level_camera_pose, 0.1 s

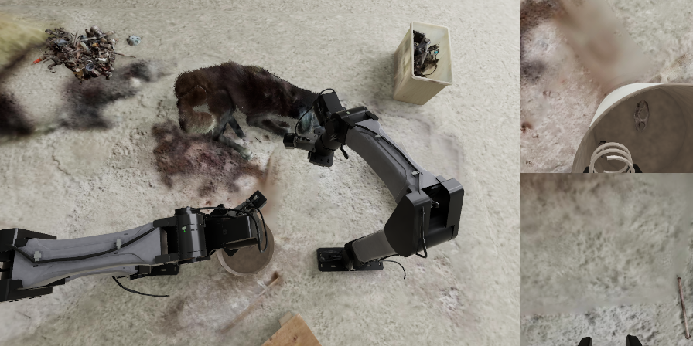R 196 706 316, -9 99 10, 20 -8 98, 23. L -30 640 94, 28 92 29, 68 3 -73, 21. Camera 818, 4 94 34, 100 -4 0
R549677329491599510520492598023 L493660274528592529568503427021

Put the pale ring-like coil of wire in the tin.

R552678339495599512511489599022 L501665270535588531564501423017
